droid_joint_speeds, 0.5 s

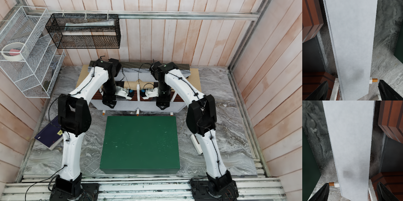R joints 28 136 129 -82 1 -58, 410 -94 96, 1 0 -100, 100 -9 1, 74. L joints -18 132 123 -81 0 77, 425 167 97, 0 1 -100, -100 8 1, 74. Camera -123 -11 898, 56 -2 -83, -2 -100 1

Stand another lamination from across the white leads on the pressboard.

[0.00, 0.00, -0.08, 0.09, 0.01, -0.03, 0.19, 0.00, -0.04, -0.13, 0.11, 0.00, -0.02, 0.19]
